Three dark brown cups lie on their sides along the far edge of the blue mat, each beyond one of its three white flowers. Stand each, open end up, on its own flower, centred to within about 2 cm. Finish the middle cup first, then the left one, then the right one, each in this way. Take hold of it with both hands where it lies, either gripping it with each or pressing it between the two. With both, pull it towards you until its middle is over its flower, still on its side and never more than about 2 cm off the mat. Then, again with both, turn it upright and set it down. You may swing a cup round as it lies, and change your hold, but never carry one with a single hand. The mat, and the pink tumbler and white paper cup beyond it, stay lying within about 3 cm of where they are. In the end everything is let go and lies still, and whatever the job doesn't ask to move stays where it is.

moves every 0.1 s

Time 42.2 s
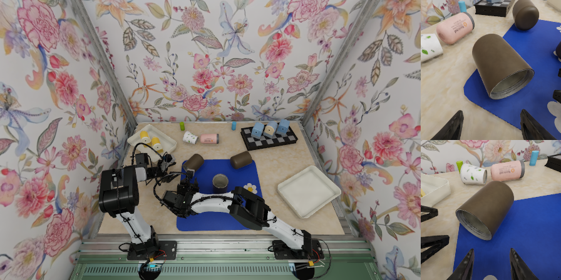C550 R475708361511533594599508486039 L456710374579543545549502413063

R509511512497501495500 L510508504506504495489
R503510504497499496500 L509501502503504496489
R501511498497498495500 L506500499501504496489
R500511496497498495500 L504498499501503496489
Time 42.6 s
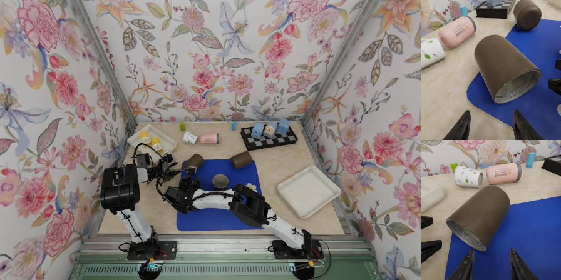C550 R477708364513533593598507484039 L456710376579541546548506413046

R500511497497498495500 L504498499501503496491
R500511497497498495500 L505499499500503496495
R500510497497498496500 L505499499500503496500
R500509497497498496500 L504499499501503496500
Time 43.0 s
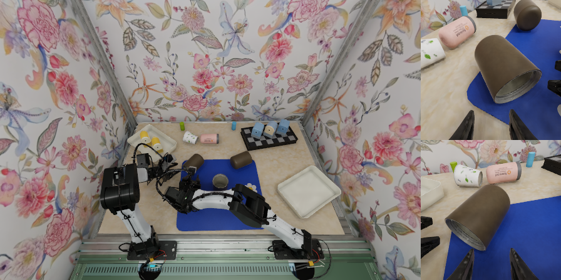C550 R477708364513533593598507484039 L456710376579541546548506413039

R500509497497498496500 L504499499501503496500
R500509497497498496500 L505499499501503496500
R500509497497498496500 L505499499500503496500
R500509497497498496500 L505499498500503496500
R500509497497498496500 L505499498500503496500
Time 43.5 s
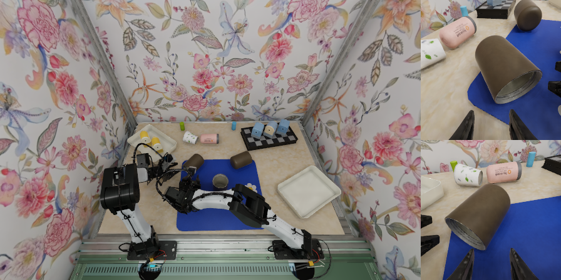C550 R477709364513534593599506484039 L456710376579540547548506413039

R500508497498498497500 L505499498500504496500
R501506497498499497500 L505499498500503496500
R501504497 L505499498500504496500
R501504498 L505500497500504496500
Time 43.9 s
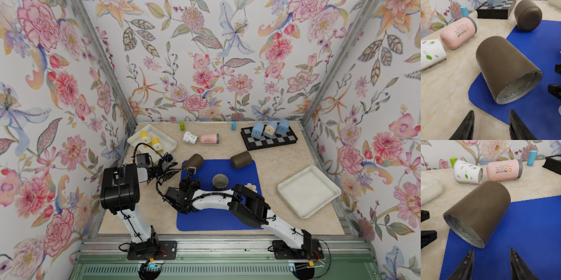C550 R477710364513535593599504485039 L456709377579540547548507413039

R500503498 L505500497500504496500
R500503498 L505501497500503496500
R500502498 L505501496500503496500
R500502498 L505501496500503496500
R500502498 L505501496500504496500
R499502498 L505501496500504496500
R499502498 L505501496500504496500
R499502498 L505501496500503496500
R499501498 L505501496500503496500
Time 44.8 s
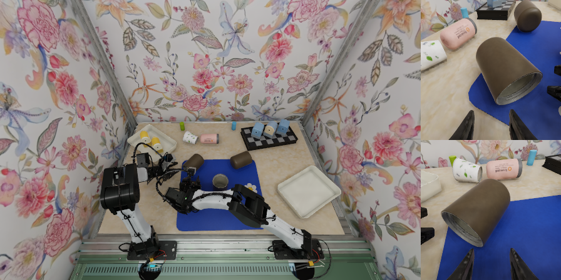C550 R477711363513535593599502485039 L456709377579540547548507413039

L504502497499503497500
L504502497500503497500
R499500498 L504502497499503497500
R497502504 L508502502500504496500
R494503510500501501500 L512502507500505496500
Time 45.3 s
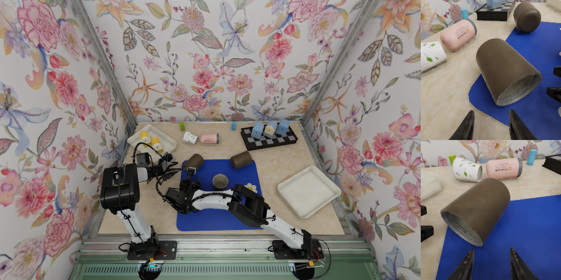C550 R477711363513535593599502485039 L457709377580539546547507412039

R492505515 L516506510500505496500
R493505519500502502500 L517509511499505496500
R501507520 L517513508498503497500
R506509521499501499500 L517515506498501498500
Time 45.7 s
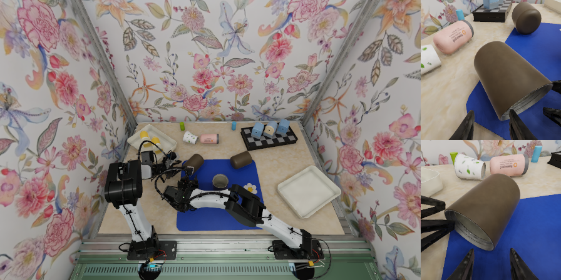C550 R474714367514536592599503485039 L461711380582538543544506410039

R507507520 L516513505
R506506518500501500500 L515512505
R504504512 L509511501499500499500
R502501508501501501500 L505510498
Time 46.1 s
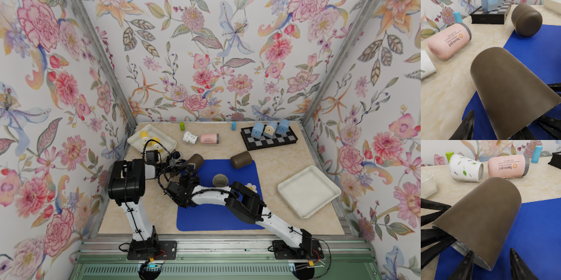C550 R476715371514536592599502484039 L466711382583537542543506410039

R502500505 L501509496
R501498505 L499508496498500500500
R502499504 L499508496
R502499504 L499508496
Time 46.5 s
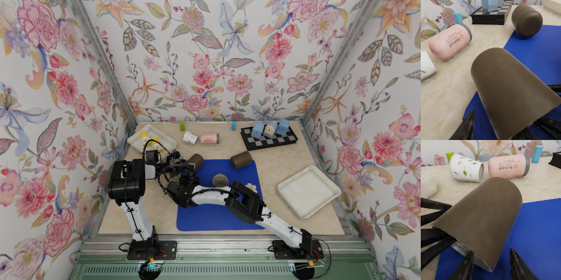C550 R475715371514535592599503484039 L466711382583537543543507410039

R502499504 L500508496
R502499504 L501508495
R502499504 L501508496
R502499504 L501508496
R502499504 L500508496
R503500503 L500508496
R503500502 L500508496
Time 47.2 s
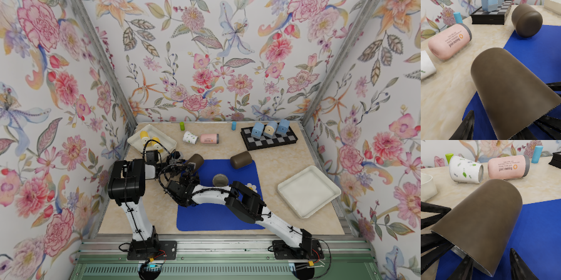C550 R476714372514535593599504483039 L466711382583537543543507410039

L501508496
L501508496
L500508496
L500508496
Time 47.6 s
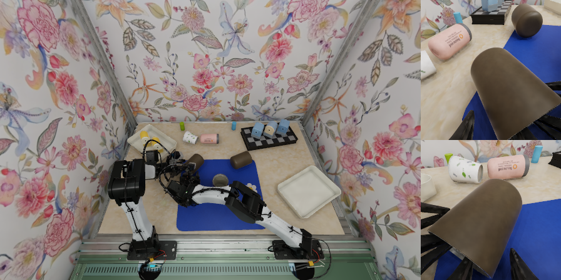C550 R476715373514535592599504483039 L466711382583537543543507410039

L500508496
R500498500 L501508496
R499497500 L501508496
R499497500 L501508496
R499497500500500500494 L500508496498500500494
R499497500500500500494 L500508496498500500494
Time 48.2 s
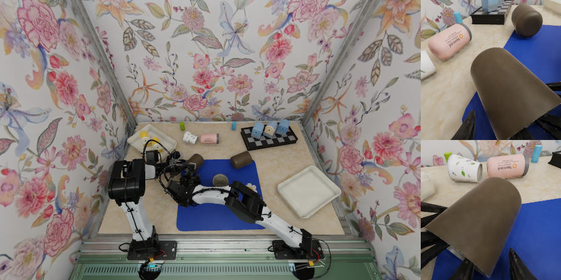C550 R476715372515535592599503483037 L466711382583537543543506410036

R499497500500500500489 L500508496498500500489
R499497500500500500489 L500507497499501500489
R499497500500500500489 L500507497499501500489
R500498500500500499489 L500505498499500500489
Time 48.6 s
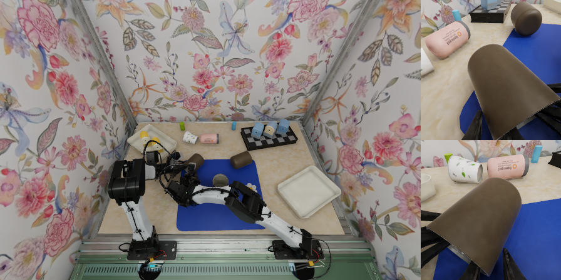C550 R476715373515535593598504483023 L466712382583538542543506410022

R500498500500500499489 L500503498500500500489
R500501499498499499490 L503501497500502499490
R500502498498499498490 L502500497500502498494
R500502498498499497494 L502500497500502498494
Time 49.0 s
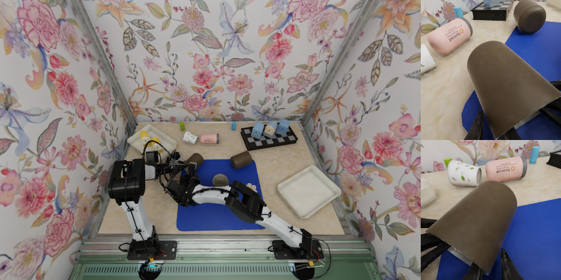C550 R476714373515534593598507481018 L465713382581539543545505411018

R500502498498498496494 L502500497500502499494
R500503498497498495494 L503500497501502499504
R500502498497498495504 L503500497
R500502498497498495500 L502500497
R500503498498498495500 L502500497
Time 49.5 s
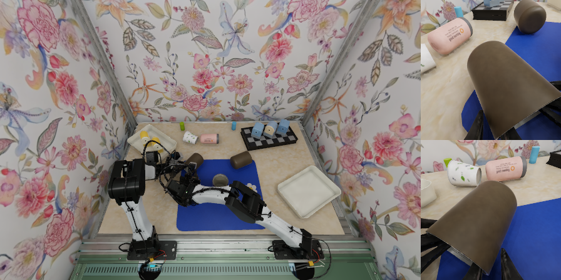C550 R476714373515534593598507481018 L465713382581539543545505411018

R500503498498498496500 L502500497
R500503498498498496500 L502500497
R500503498498498495500 L502500497
R500503498498498495500 L502500497
R500503498498498496500 L502500497
R500502498498498496500 L502500497
R500503498498498495500 L502500497
R500503498498498495500 L502500497
R500503498498498496500 L502500497
R502491489502500503500 L499500486500497500500
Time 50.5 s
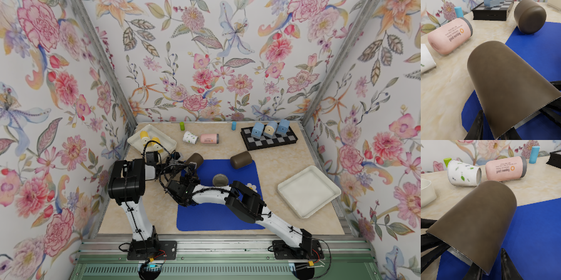C550 R476714373515534593598507481018 L465713382581539544545505411018

R505480479506502511500 L495500475499493501500
R507480466505500510500 L494500459498491501500
R507480459503498509500 L494499452497490501500
R504482458501496508500 L493502450495489501500
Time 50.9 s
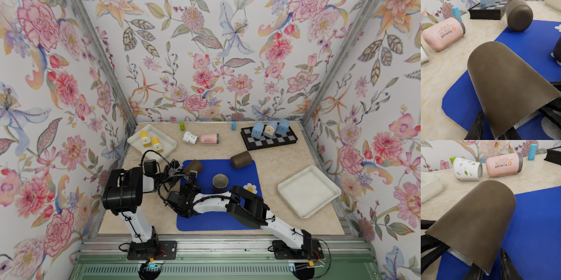C550 R477714362511533594598510485018 L465713370579539548549507413018

R502484458500496507500 L492504450493489501500
R502483462498496507500 L493506452490491502500
R501483465496497508500 L493508453488492503500
R501482468496497507500 L494507457487493503500
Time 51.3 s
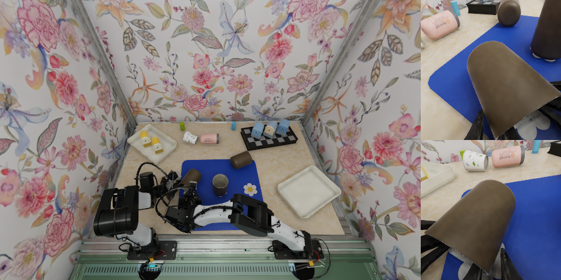C550 R475714346502536593599512493018 L463712353573542553556506418018

R501482470496497507500 L494507459487494503500
R500482476497498506500 L495505468490495502500
R500483480499498505500 L496504474493496500500
R500486489500499504500 L498504485495498499500
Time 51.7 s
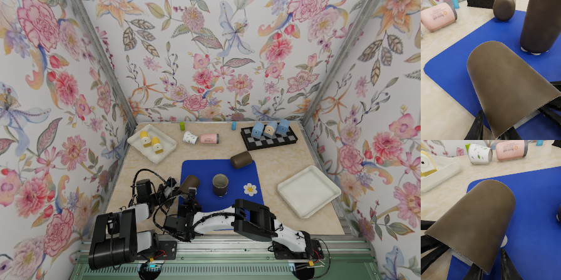C550 R474713338498539592599514496018 L462712344570545555560504420018

R500489496501500503500 L499502493496499499500
R500486499496498505500 L497502497489495501500
R500482499491496507500 L495502496481491504500
R500479497484493510500 L492498495475488507500
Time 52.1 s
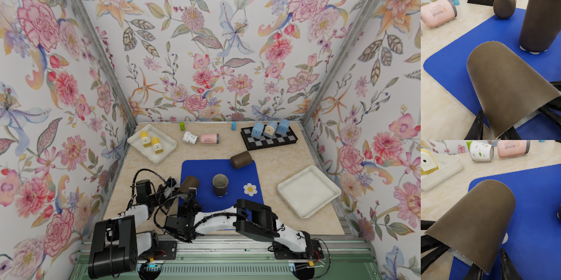C550 R474712337495543590599516498018 L461711344568549554561502421018

R499477496479490512500 L491496493469485509500
R499475493474488512500 L489493492465482511500
R498474490471486513500 L489491490463481513500
R498471489468484513500 L489489490461480514500
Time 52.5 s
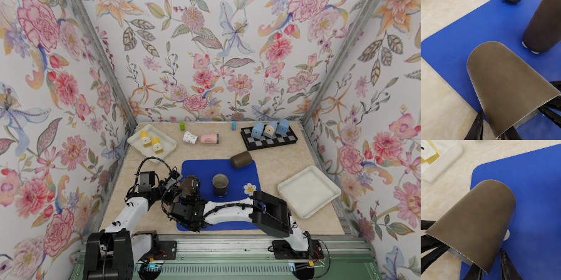C550 R475708337482564575596527500018 L462706343558569543568488427018

R497469487466482514500 L490487489460479515500
R495466488465481514500 L491487489459479515500
R493464487465480515500 L492488488458479515500
R493472487464479512500 L492488487458480514500
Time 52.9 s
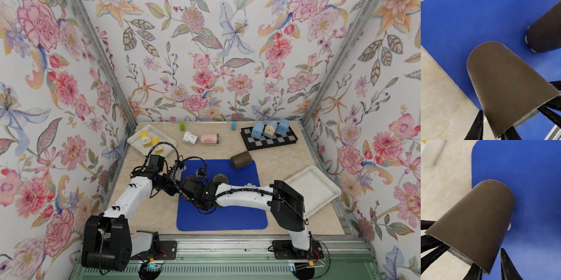C550 R477702339467583546593538498018 L463702343546586521577473442018

R494479487463479510500 L493486486459481513500
R495477489464479509500 L494484485459482512500
R496477491465480509500 L494484485460483512500
R495481493469482508500 L493486487463484510500
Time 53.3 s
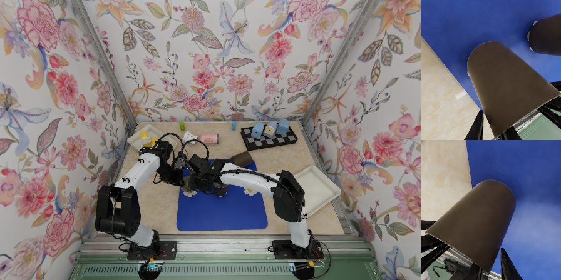C550 R479698342459591511591542493018 L465698345539592494584462462018

R496483494472484508500 L493488488467485509500
R496486494477486507500 L493490486471487508500
R496487495481488507500 L494490487475488507500
R496488496484490506500 L494491487478490506500
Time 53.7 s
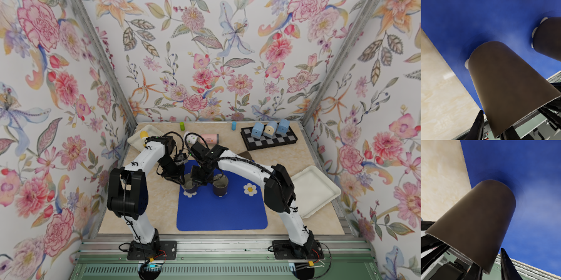C550 R480697343457590489590542490018 L465698346537590477588458477018

R495489498486491506500 L494492488480491506500
R495490499488492506500 L493492489482492505500
R495491499489493507500 L493492490483492505500
R495491499491493507500 L494492489484493505500
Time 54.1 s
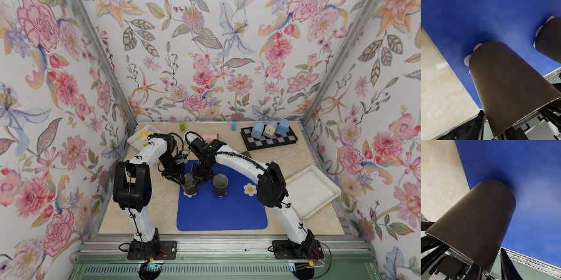C550 R480698344458587474591540489017 L465699346537587466589457487017

R495490500492494507500 L494491489485493505500
R495490500493495507500 L493490490487494504500
R494490501494495507500 L493490490488494504500
R494491501496496507500 L493493489489495504500
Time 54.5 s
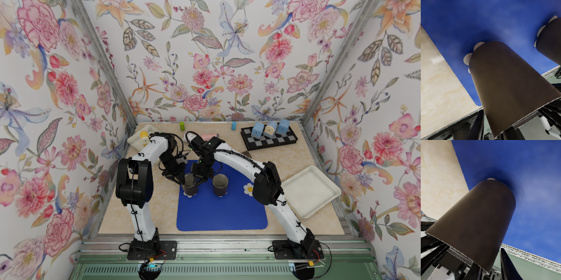C550 R480698345459585468591539488017 L465699346537585462590457492017

R493493503497496507500 L493495489489496504500
R494490502499497508500 L494498488490497504500
R494487501501497509500 L494501488491498504500
R494489501502498509500 L494502488492498504500
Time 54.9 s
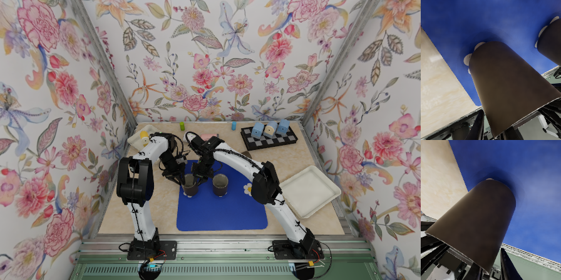C550 R480699345459585466591539488017 L465700346538584461590456493017

R494493501501498509500 L494504487492498504500
R494496501501498508500 L493505487492498504500
R494499501500498507500 L493506487492498505500
R494503501499498506500 L493504488493498505500
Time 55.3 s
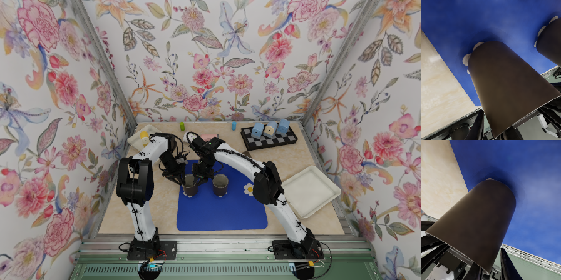C550 R480699345458585467591540488017 L466700346538584461589456493017

R494506501498497504500 L493502489494498505500
R494505502499498505522 L493501491495498504522
R493504502499498505522 L493500492495498504522
R495486503503498505514 L490487492497499506514
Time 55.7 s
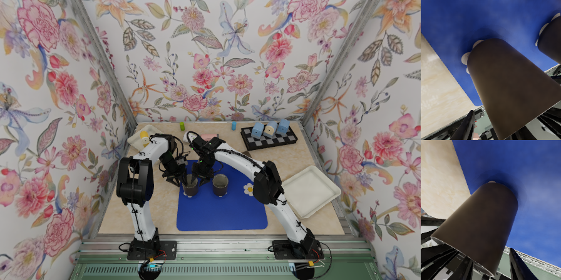C550 R480699346457584468590542489038 L466701345539583460589455494038

R498467501506498504500 L487474494500500506500
R506456502515498504500 L482462496509499506500
R513450503524498503500 L477453497519499506500
R517451500524496503500 L477452498522498505500
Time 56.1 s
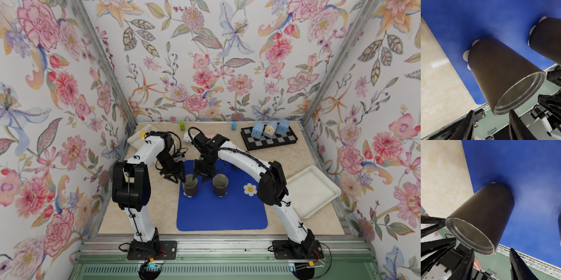C550 R483692347457588478590542495038 L464692346540587470588455488039

R511450498524494505500 L479458499521497504500
R500471497514494505500 L485478500510497505500
R496495496504496502500 L489492501503497505500
R494504497 L492497499499497506500
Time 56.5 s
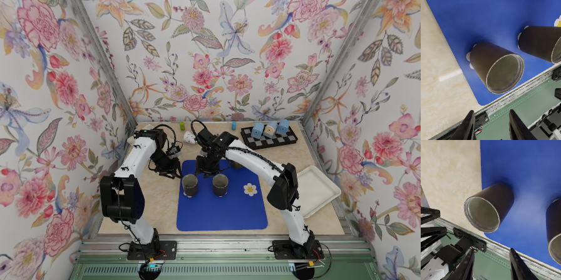C550 R485683347455589488589545504038 L462685347542589483588455482039

R494505497 L492497499499497506500
R494504497 L492497498498497506500
R494503497 L492497498498497506500
R495502497 L492497498498497506500
R495502497 L492497498498497506500
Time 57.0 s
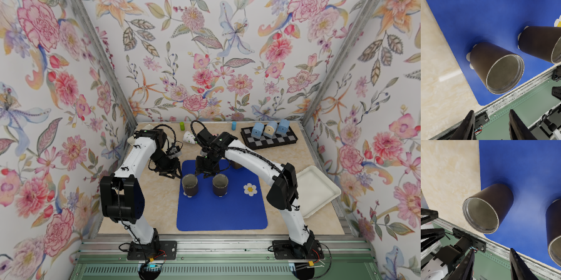C550 R485683347456589488589545503038 L462685347542589483588456482039

R495502497 L492497499498497506500
R495502497 L492497498498497505500
R495502497 L494498498498497504500
R495502497 L495499497498497504500
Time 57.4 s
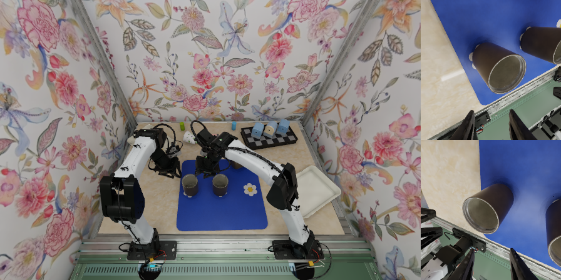C550 R485683347456589488589545504038 L461685347540590484589457482039

R495502497 L495499497498497504500
R495502497 L495499497498498503500
R495502497 L496498497498498503500
R496501497 L496498497498498503500
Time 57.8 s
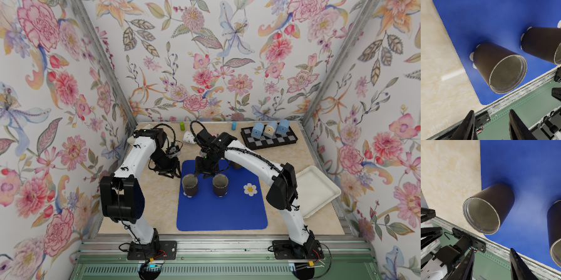C550 R485684347456589488589545504038 L461685347540590484589458483039

R497500498 L496498497498498503500
R498500499 L496498497498498503500
R498499499 L496498497498498503500
R498499499 L496498497498498503500
R498499499 L496498497498498503500
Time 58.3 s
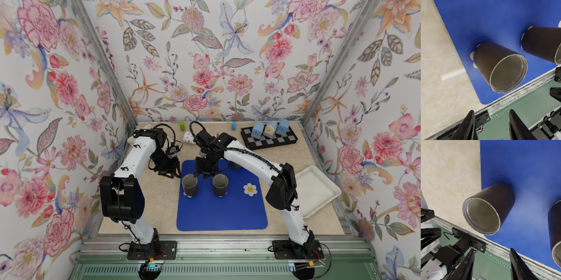C550 R484684347456589488589545505038 L460684347539591484589458483039

R498498499 L497498497499498502500
R498498499 L498499498
R498498499 L499499499
R498498499
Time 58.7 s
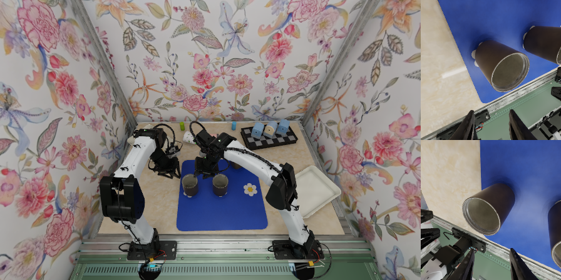C550 R484684347456589488589545505038 L460684347538591483590459485039

R498498499
R499498499
R499498499
hold
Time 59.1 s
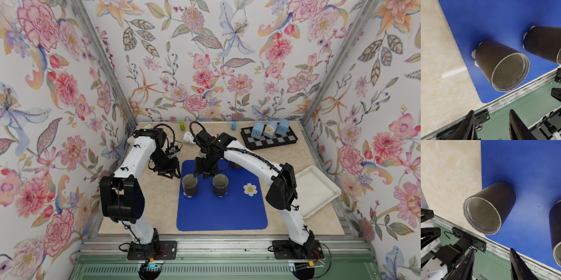C550 R484684347455589487589546505038 L460684347538591483590460485039

hold
R509495504505490502500 L509501506502495501500
R518492508510481504500 L519502512504489502500
R535492519518470508500 L534495523515484506500
R552492528525464511500 L546488531525481510500
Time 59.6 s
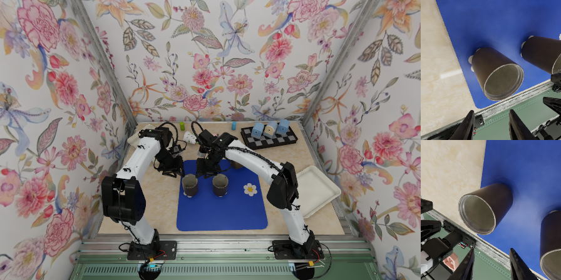C550 R489687348456588484585547525038 L466684349535593490593464490039

R566492539532459512505 L555468538539477514500
R569490544537455514505 L559453544549473515500
R568497546540452509520 L562454543552470513500
R569507544540450502517 L563458543553467509500
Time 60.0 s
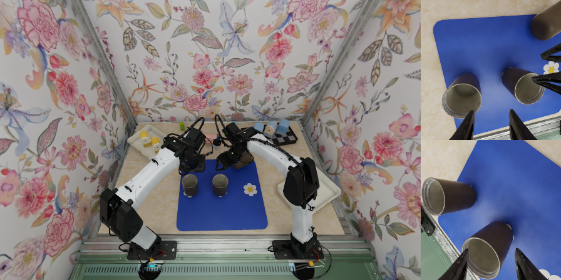C550 R509689361452587491567543561051 L485676353520595525598482490039

R566515543537448494528 L563467538553466503500
R566519543535446488520 L564472534553467499500
R561517541530444482523 L566493528551470498500
R559519538526443476513 L567510522550474498500
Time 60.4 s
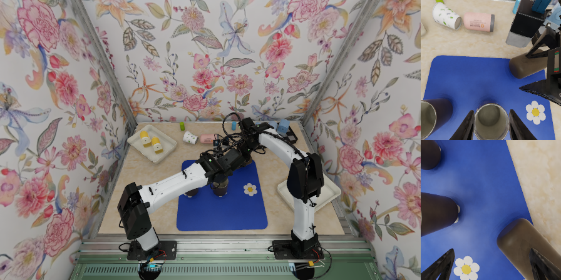C550 R531695377462592502524508597087 L511674357501571570600492506039

R546514529518447475508 L563527519546479498500
R538509519512451475500 L558539515542484499500
R527504511507459478500 L551545514536488499500
R521504504502465480500 L549546513531492499500
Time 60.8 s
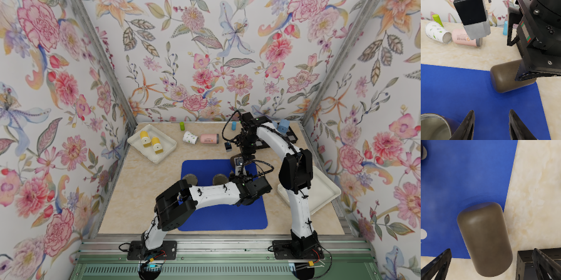C550 R539698388479598506478489597092 L530692359490544589599496513039

R516505498499474484500 L541545511523495499500
R510506496498479487500 L538543509517498500500
R507506492497487491500 L530530506510499499500
R506504492497492494500 L523522504506500498500
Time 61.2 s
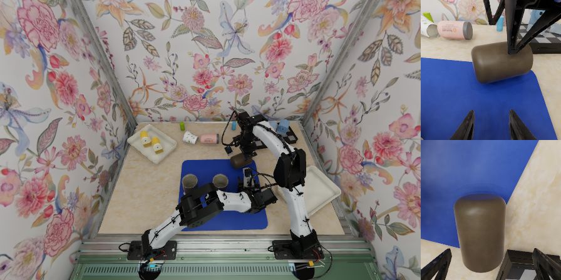C550 R539699390488599505459490591092 L539709361488534593599498513039

R506499491497497496500 L512508503504499499500
R507495491497500497500 L505501502504499500500
R507494491498501497500 L502495501504499500500
R507492493498502498500 L501493500504499500500
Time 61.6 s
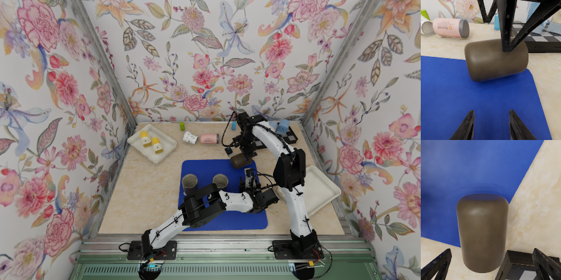C550 R540700389489599504456491590092 L542711362489533594599496513039

R507492493498502498500 L501493500504499500500
R507492493498502498500 L501493500504499500500
R506493493498502498500 L501493500504499500500
R506493493499502498500 L501493500504499500500
R506493494499502498500 L501494500503500500500
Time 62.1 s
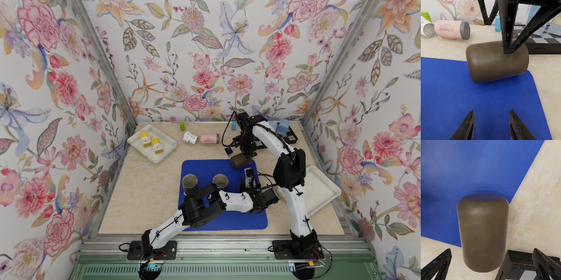C550 R540700389489599504456491590092 L542710362488532594599497514039

R506493494 L502495500
R506493494 L502497499
R506493494 L501498499
R506493494
